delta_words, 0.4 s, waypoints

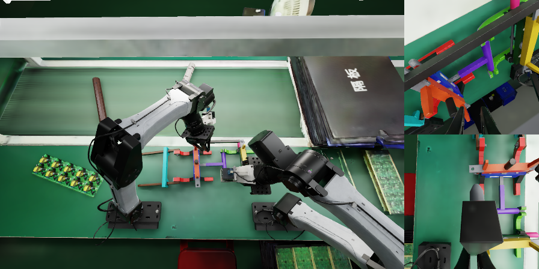R 111 594 91, -45 89 -1, -3 0 100, 9. L 1 646 212, 29 86 -42, 86 -43 -28, 21. Camera 773, -1 92 38, 100 2 0

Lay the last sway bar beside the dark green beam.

R left 7 down 11 away 5 tipaway 1 cw 2 tipright 7 close 9 L right 0 open 1
